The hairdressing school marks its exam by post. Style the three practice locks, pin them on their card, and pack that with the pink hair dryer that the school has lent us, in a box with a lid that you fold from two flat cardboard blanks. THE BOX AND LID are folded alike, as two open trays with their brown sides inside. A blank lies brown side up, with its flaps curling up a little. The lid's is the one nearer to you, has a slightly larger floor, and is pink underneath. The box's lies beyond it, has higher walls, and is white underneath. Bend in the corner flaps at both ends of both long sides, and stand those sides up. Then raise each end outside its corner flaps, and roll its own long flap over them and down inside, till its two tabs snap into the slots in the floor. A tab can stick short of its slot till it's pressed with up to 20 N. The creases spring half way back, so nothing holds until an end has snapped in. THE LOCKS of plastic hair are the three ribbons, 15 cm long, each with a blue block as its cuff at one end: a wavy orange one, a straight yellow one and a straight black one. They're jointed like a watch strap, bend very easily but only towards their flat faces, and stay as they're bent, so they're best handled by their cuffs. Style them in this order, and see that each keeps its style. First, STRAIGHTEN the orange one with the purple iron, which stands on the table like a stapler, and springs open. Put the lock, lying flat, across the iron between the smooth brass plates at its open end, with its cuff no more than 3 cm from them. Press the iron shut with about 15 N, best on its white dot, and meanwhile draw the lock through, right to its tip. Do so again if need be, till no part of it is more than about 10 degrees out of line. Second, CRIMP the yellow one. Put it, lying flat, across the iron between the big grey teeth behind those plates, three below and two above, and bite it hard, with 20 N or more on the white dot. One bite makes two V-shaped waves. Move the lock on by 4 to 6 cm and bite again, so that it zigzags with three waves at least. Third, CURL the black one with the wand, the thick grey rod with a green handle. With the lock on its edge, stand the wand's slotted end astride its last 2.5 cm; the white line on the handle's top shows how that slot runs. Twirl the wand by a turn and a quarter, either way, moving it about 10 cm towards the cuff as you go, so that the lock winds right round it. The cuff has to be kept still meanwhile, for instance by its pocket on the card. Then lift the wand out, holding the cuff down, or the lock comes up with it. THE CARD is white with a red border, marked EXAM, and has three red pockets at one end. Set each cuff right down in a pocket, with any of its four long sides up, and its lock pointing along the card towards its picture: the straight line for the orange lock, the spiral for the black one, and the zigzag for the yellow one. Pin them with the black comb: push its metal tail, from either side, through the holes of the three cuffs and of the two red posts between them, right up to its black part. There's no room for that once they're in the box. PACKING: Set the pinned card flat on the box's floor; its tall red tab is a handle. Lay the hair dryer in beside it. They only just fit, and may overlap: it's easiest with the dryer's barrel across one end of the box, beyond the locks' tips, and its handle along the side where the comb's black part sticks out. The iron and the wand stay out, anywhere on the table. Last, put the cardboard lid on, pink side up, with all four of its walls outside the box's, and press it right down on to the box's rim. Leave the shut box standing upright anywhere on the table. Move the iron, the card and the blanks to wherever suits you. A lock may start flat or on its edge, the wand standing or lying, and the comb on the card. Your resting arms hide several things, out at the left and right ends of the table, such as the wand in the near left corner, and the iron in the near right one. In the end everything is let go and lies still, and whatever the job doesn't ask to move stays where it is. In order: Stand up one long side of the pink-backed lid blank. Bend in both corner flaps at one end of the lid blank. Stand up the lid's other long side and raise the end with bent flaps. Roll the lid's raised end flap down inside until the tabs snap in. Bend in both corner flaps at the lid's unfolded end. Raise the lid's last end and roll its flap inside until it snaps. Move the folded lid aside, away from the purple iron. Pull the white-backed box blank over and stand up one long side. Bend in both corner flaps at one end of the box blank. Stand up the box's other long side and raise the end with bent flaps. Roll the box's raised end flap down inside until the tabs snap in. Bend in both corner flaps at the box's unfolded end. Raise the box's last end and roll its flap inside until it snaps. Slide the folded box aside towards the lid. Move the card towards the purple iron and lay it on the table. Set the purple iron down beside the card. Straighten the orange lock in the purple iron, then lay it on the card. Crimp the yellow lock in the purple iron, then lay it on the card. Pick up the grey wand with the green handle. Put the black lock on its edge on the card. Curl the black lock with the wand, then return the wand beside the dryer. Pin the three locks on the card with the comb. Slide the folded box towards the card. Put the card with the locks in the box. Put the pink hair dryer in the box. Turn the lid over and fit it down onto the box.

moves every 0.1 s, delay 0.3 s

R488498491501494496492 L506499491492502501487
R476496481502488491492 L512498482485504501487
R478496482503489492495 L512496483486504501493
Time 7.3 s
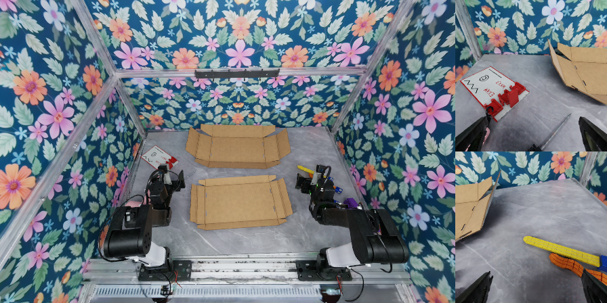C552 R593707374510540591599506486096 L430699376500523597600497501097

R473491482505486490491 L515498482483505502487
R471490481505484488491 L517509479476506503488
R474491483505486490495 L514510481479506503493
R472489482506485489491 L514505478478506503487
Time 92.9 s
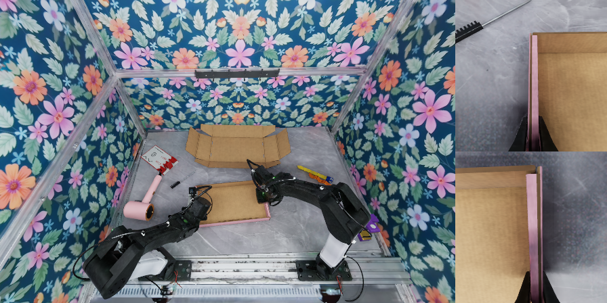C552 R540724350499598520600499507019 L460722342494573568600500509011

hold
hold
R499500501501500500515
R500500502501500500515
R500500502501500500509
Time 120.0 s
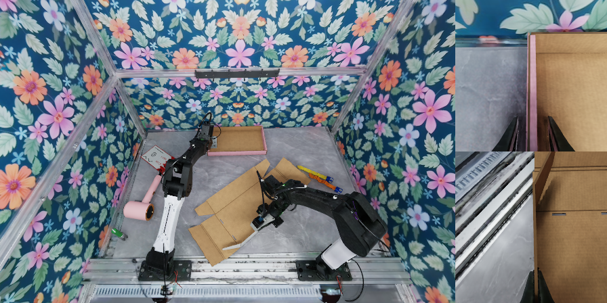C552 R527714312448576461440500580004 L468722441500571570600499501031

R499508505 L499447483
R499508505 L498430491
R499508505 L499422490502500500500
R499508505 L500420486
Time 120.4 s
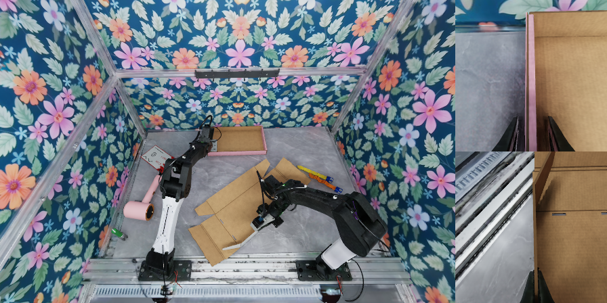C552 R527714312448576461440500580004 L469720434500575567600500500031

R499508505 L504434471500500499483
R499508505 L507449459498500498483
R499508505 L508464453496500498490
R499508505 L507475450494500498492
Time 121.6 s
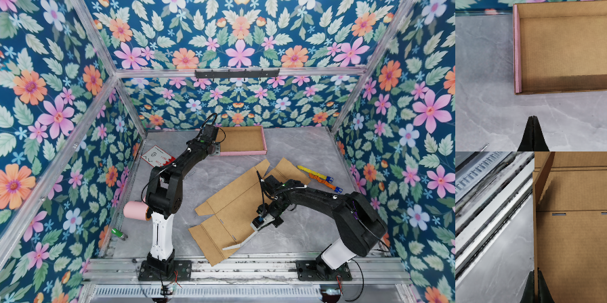C552 R527714312448576461440500580004 L476701407503581559600498498000

R499508505 L502480460497499498500
R499508505 L502483451495499498500
R499508505 L502481462497499498500
R499508505 L502480462497499498500
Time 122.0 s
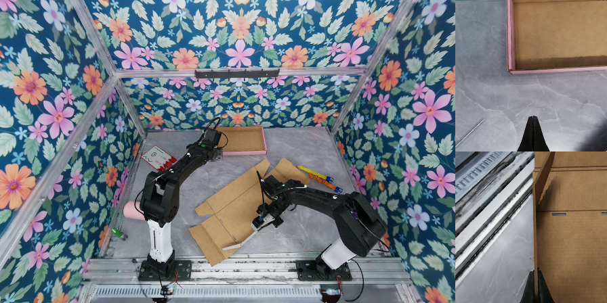C552 R527714312448576461440500580004 L479699394505583555600496497000

R499508505 L502482459497499498500
R499508505 L503485450495499498500
R499508505 L501485460496499499500
R499508505 L500484461496499499500
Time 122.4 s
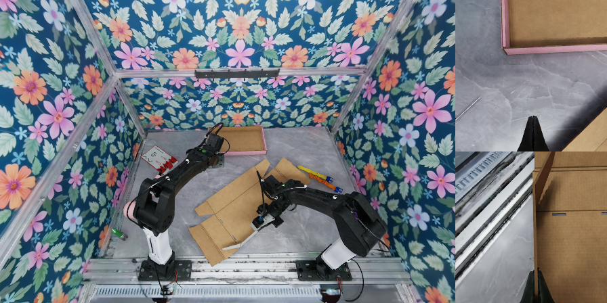C552 R527714312448576461440500580004 L482697383507585552600494496000

R499508505 L499486459495498499500
R499508505 L500488449494498499500
R499508505 L499487459496499499500
R499508505 L498486460496498499500
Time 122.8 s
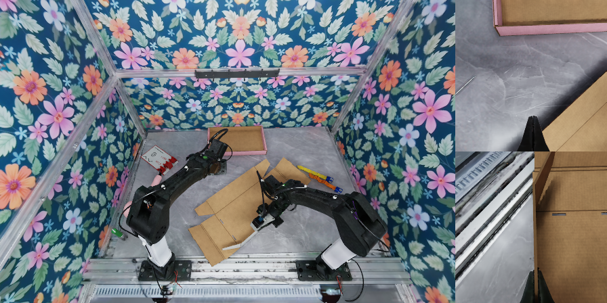C552 R527714312448576461440500580004 L485695373509587548600492495000

R499508505 L498488458495498499500
R499508505 L499489450494498499500
R499508505 L498490459495499500500
R499508505 L496489460495498500500
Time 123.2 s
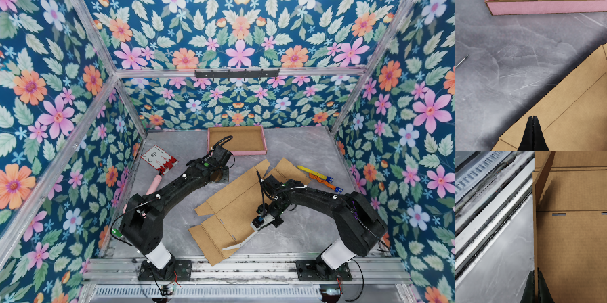C552 R527714312448576461440500580004 L488693361511589544599490494000

R499508505 L495490458494497500500
R499508505 L497491450493498500500
R499508505 L495491459495498500500
R499508505 L494491460495497500500
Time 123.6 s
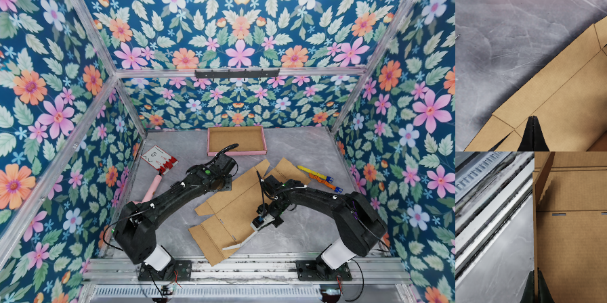C552 R527714312448576461440500580004 L491692350513591540599489494000

R499508505 L493492458494497500500
R499508505 L496492450493498500500
R499508505 L493491460495498500500
R499508505 L492491461495497500500
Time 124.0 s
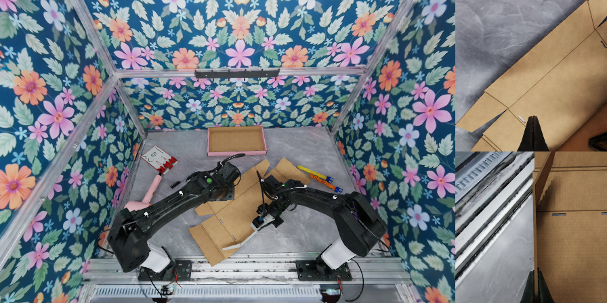C552 R527714312448576461440500580004 L494690339515592536599487493000

R499508505 L492493459494497501500
R499508505 L494493451493498501500
R499508505 L492494462494497501500
R499508505 L489493463494496501500
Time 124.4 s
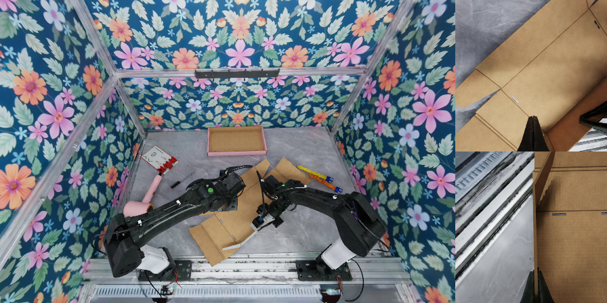C552 R527714312448576461440500580004 L497689327517593532599485492000

R499508505 L490493460494496501500
R499508505 L493492452493497501500
R499508505 L491492463495498501500
R499508505 L490491466495496501500
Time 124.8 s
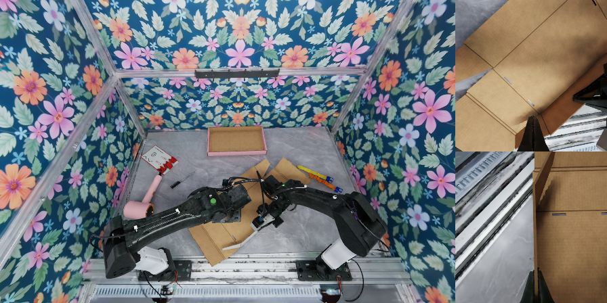C552 R527714312448576461440500580004 L499688317518594528598484493000

R499508505 L491490464494496500500
R499508505 L493488459494497499500
R499508505 L493487467495497499500
R499508505 L493486473495496499500
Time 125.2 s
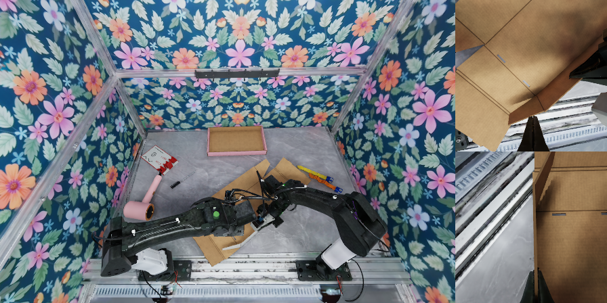C552 R527714312448576461440500580004 L502688303518596523598484492000

R499508505 L492486477496496499500
R499508505 L492487476496497499500
R499508505 L491489479496498500500
R499508505 L491489484496497500500
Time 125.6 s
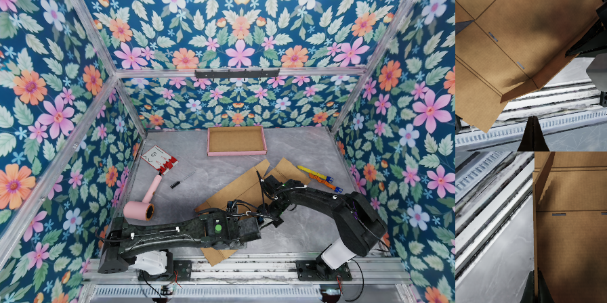C552 R527714312448576461440500580004 L503687296520596520598481493000

R499508505 L491489487497498500500
R499508505 L491489488497498501500
R499508505 L490491489497499501500
R499508505 L490491489497499501500
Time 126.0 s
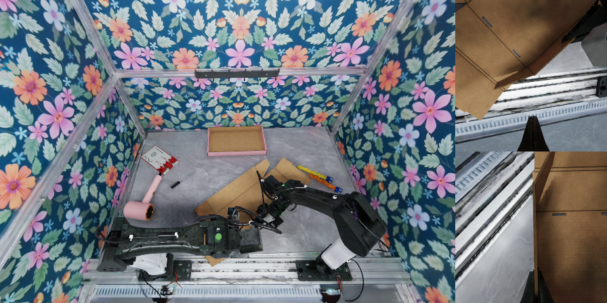C552 R527714312448576461440500580004 L505686290521596518598480494000

R499508505 L490492489497499502500
R499508505 L490492492497499502500
R499508505 L489492495498499502500
R499508505 L489494498498499503500
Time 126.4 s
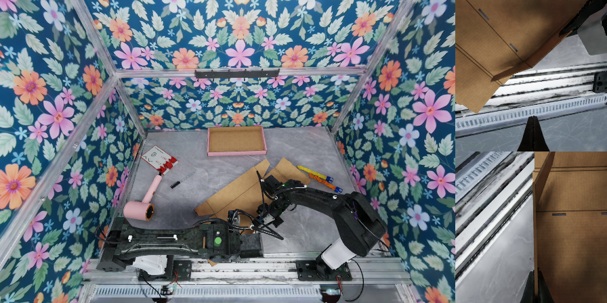C552 R527714312448576461440500580004 L505686287522596517597479494000

R499508505 L488494498499499503500
R499508505 L488494498499499503500
R499508505 L489494498499499503500
R499508505 L489494499499500503500
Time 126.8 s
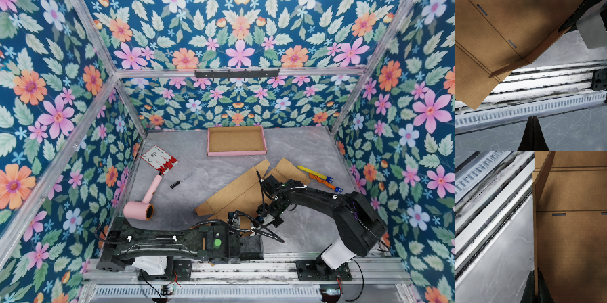C552 R527714312448576461440500580004 L505685286522596517597478495000

R499508505 L489494499499500503500
R500508505 L489494499
R499508505 L489494499
R499508505 L489494499
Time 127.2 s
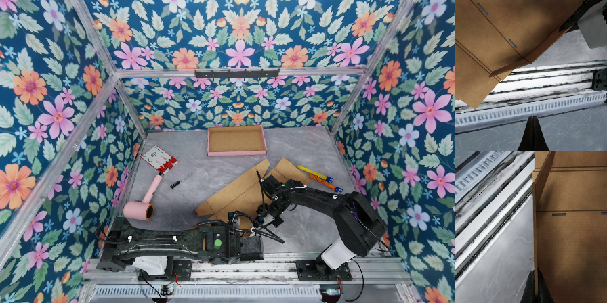C552 R527714312448576461440500580004 L505685286522596516598478495000

R499508505 L489494499
R500508505 L490494499
R499508505 L492496499
R500508505 L494497499
R500508505 L496497500
R499508505 L497497500
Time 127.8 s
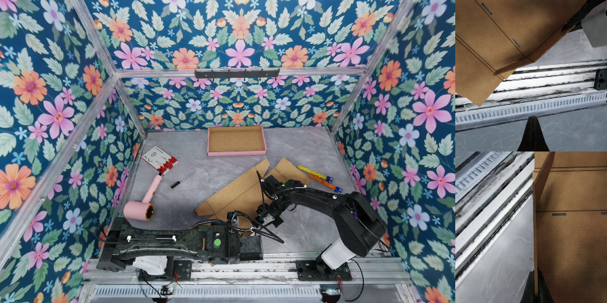C552 R527714312448576461440500580004 L503684286520597516598481495000

R500508505 L497497500
R500508505 L498497500
R500508505 L498497500
R500508505 L498497500
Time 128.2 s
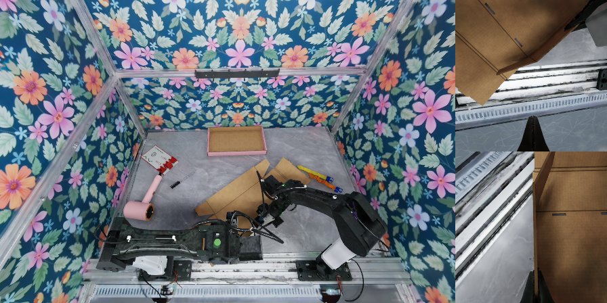C552 R527714312448576460440500580004 L503684286519597516598481495000

R499508505 L498497500
R500508505 L498497500
R500508505 L498497500
R500508505 L498497500
R499508505 L499497500
R499508505
R500508505
R500508505
R500508505
R500508505 L501515501
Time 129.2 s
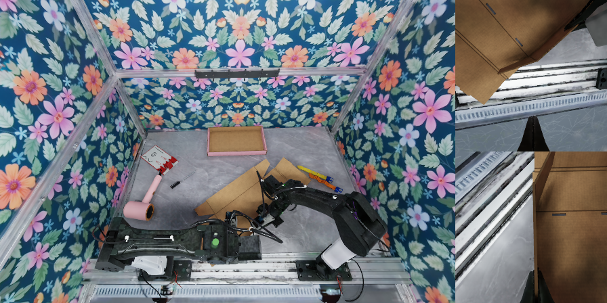C552 R527714312448576460440500580004 L502684286520597516598481495000

R500508505 L502530503
R500508505 L503544504
R500508505 L504537503
R499508505 L508536504
R500508505 L510539505500502497500
R500508505 L507544505
R500508505 L505542505
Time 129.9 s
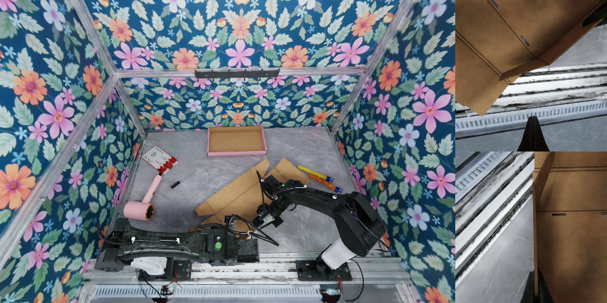C552 R527714312448576460440500580004 L502694286518597515598482496000

R500508505 L506538505
R500508505 L502533510
R500508505 L496529514
R500508505 L487520523
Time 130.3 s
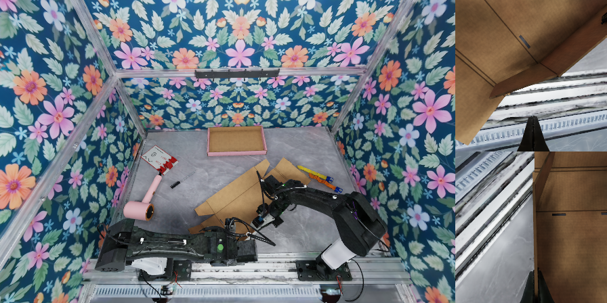C552 R527714312448576460440500580004 L502707288519597515598481496000

R500508505 L481513529
R500508505 L481507534501503499500
R500508505 L483504536502504500500
R500508505 L485498529502505501500
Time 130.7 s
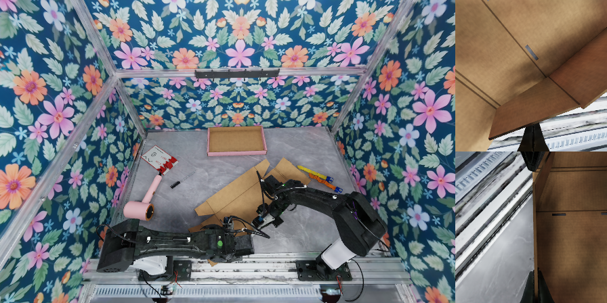C552 R527714312448576460440500580004 L499712294519597515598481498000

R500508505 L485492522501506501500
R500508505 L485482511502510501500
R500508505 L484474504503513501500
R500508505 L486476501505517501500
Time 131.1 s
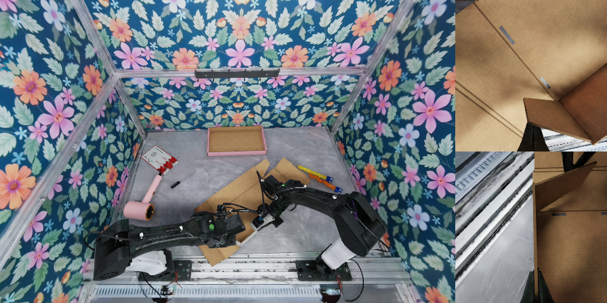C552 R527714312448576460440500580004 L494711304520597515598480499000

R500508505 L486483501505520502500
R500508505 L484492503506523504500
R500508505 L484494504507526504500
R500508505 L486493504508528503500
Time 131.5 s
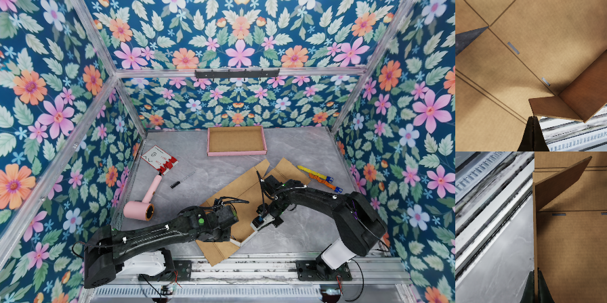C552 R527714312448576460440500580004 L489702306524596517596479484000

R500508505 L486494504509530502500
R500508505 L486497504508530503514
R500508505 L485499504508529503506
R500508505 L484502503508528503500
